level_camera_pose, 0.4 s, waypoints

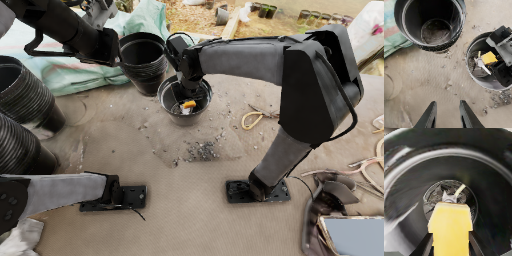R -16 451 408, -12 93 35, 93 -2 37, 41. L -193 254 358, 12 83 54, 98 0 -21, 30. Camera 555, 1 85 52, 100 -1 0
R496613352488593535593498537041 L452563339512583554598500479030

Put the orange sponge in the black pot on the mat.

R494621354485591538593500537000 L452563339512583554598500478030
